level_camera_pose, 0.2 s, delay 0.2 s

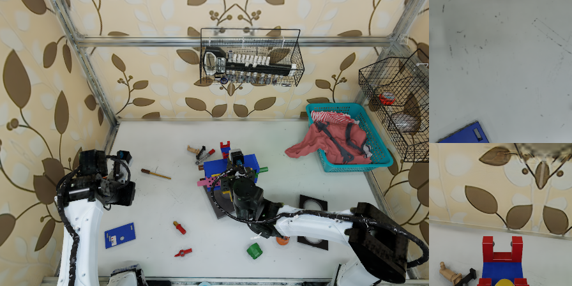R 43 652 458, -19 8 98, 98 0 19, 10. L -276 680 363, 7 89 45, 99 -1 -15, 15. Camera 893, -1 78 63, 100 2 0
R511663365481508598598500519010 L431670341507589545599499485015

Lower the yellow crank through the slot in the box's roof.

R511667365481513597598500519000
